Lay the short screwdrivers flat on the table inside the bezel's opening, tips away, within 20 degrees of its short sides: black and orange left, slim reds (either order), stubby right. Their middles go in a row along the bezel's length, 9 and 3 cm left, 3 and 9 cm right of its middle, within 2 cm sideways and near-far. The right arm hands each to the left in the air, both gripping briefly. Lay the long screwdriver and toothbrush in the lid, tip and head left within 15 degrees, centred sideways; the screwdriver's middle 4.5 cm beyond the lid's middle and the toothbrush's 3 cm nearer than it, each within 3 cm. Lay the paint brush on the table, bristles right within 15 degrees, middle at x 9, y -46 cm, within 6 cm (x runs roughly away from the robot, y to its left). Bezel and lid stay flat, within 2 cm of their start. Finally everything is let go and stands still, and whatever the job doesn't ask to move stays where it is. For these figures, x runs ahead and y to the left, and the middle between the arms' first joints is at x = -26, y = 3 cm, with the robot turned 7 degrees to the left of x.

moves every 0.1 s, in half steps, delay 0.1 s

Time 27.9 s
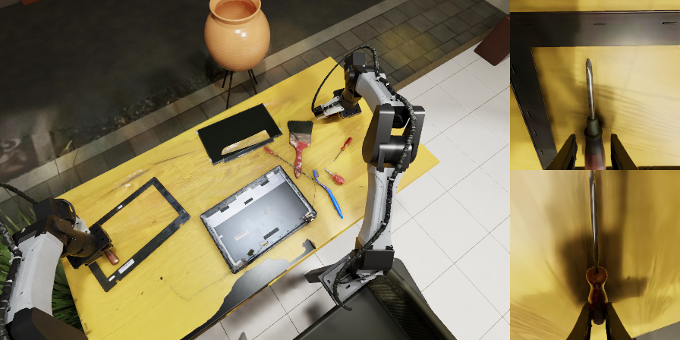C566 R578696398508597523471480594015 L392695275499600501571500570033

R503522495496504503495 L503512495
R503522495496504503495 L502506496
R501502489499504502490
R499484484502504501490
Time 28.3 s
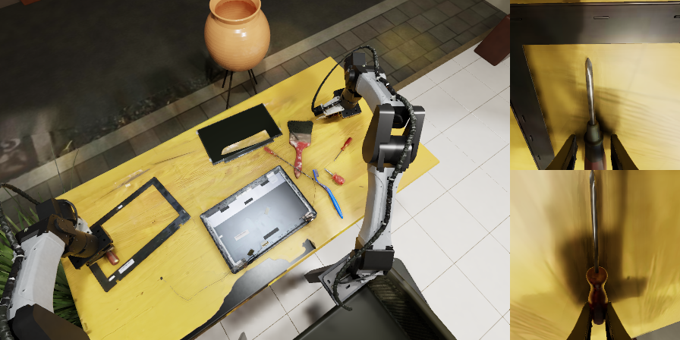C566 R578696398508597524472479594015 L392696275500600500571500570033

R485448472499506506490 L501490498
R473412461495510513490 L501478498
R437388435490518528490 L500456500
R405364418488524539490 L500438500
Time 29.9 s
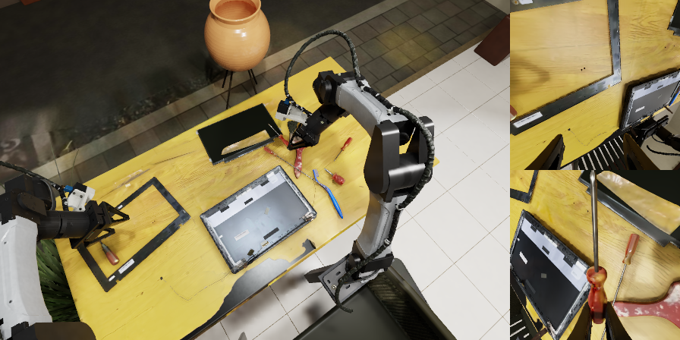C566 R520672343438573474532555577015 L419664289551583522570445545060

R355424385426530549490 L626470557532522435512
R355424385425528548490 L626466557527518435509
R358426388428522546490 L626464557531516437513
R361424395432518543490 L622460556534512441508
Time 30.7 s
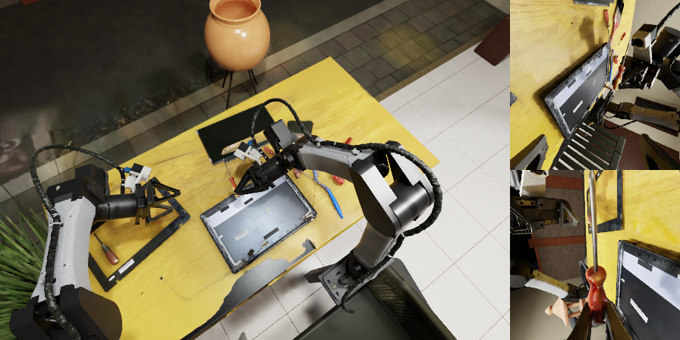C566 R482668308415527455525596511015 L453664304588541526536409520091

R420422455482500529490 L567460540531500471500
R431424459492498528490 L558454535531500476500
R454438476501498523490 L558450531527500483500
R475462491506500519490 L560450532524500488500
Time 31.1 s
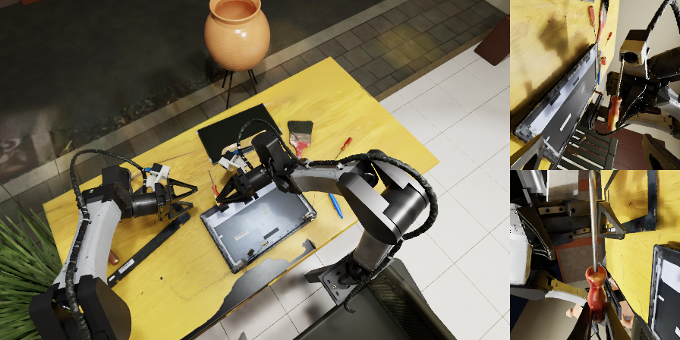C566 R473662302414517452518598503015 L461667308590532528529406516092

R488486501507500513490 L560452527521500491500
R494504499507500508490 L557456525520502492500
R496500495507500508490 L542454520518502491500
R497492494509500509490 L532454517517502493500
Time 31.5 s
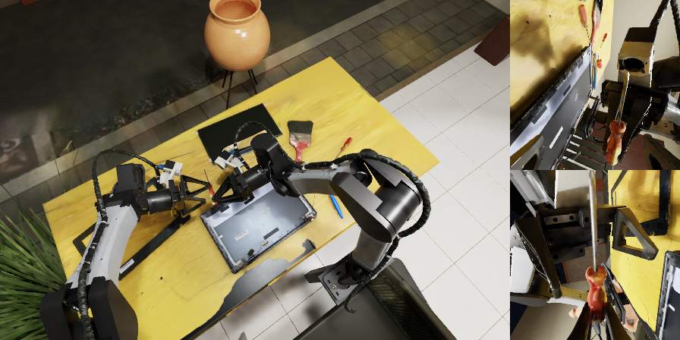C566 R472664302413515453517599502015 L469667311591530529527405514092

R496484495509500509490 L520454509516502495500
R495482497511498510490 L516452504514502494500
R496484495510498507490 L514452499514502494500
R496484495510498507490 L514452496514504496500
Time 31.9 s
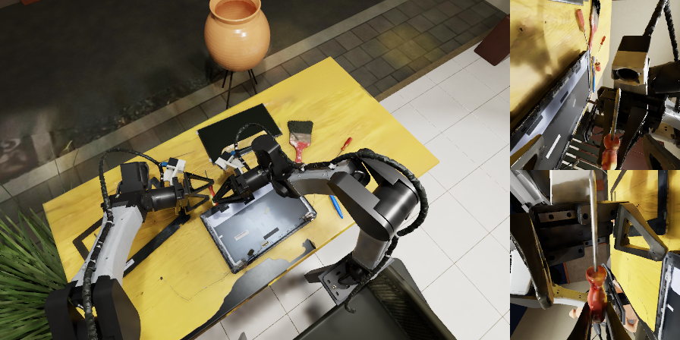C566 R473664302413515453516599502015 L470668312591530530526405514092

R496486495510498507490 L514452496514504496500
R496486495510498507490 L514452496515504497500
R497488496508500506490 L514456496514504496500
R498490499504500505490 L511470497509504496500
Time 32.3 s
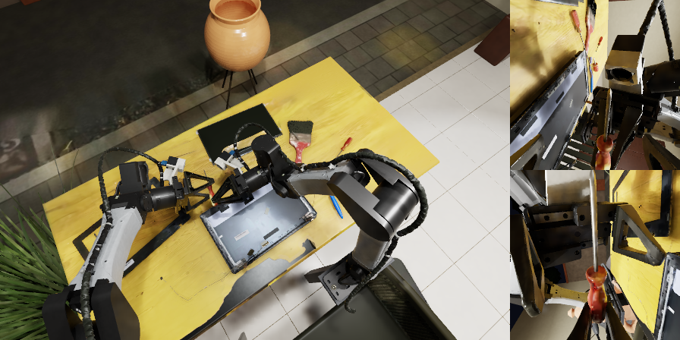C566 R472663302413514453513599505015 L471662312591527531526404508092

R500492500 L505490498
R500494500 L501506498
R501496498 L498510499
R501496498 L497510501
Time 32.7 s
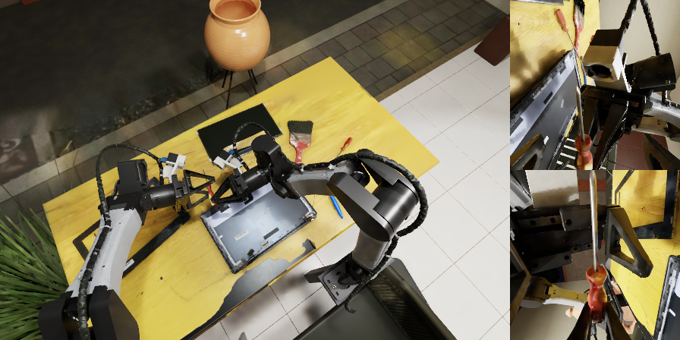C566 R472662302413514453512599506015 L472660312592525531525403507092

L497510501
L497510501
L497510501
L497510501
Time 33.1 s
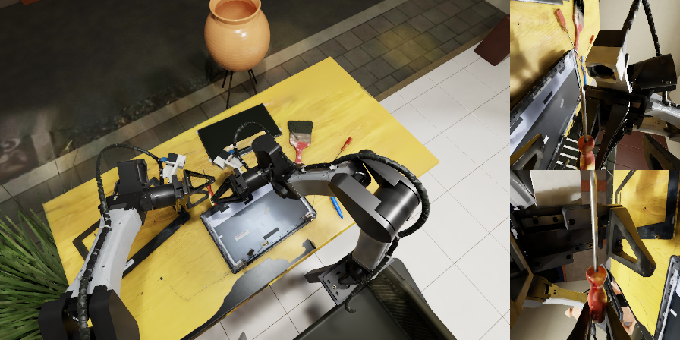C566 R472662302413514453512599506015 L472660312592526531525403507092

L497510501
L499508502
L499508502
L499508502
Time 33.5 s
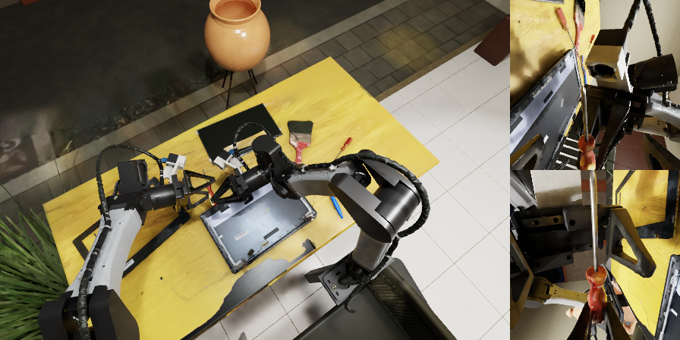C566 R472662302413514453513599505015 L472661312592526530524403508092

L499506502
hold
hold
hold
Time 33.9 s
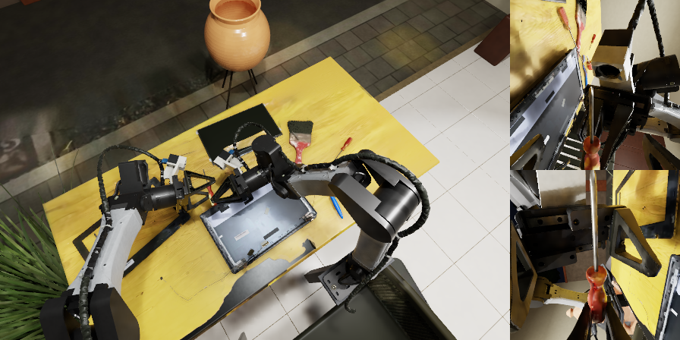C566 R472662302413514453513599505015 L472661312592526530524403508092

hold
L500502500502500501460
L499506497502500501460
L499506497502500501460
L501506498502500501460
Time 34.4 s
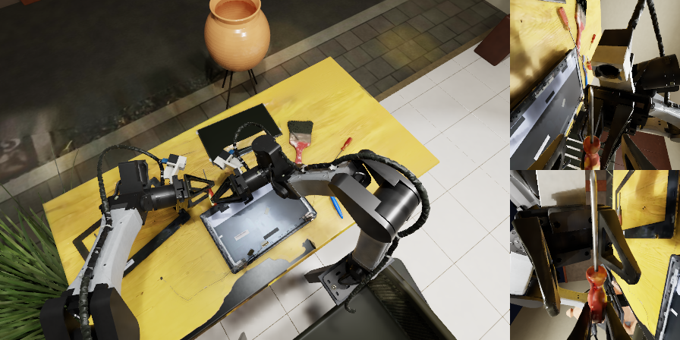C566 R472662302413514453513599505015 L472661312592526530525403508045

L501506498500500500463
L501506498500500500483
L499506497
L499506497
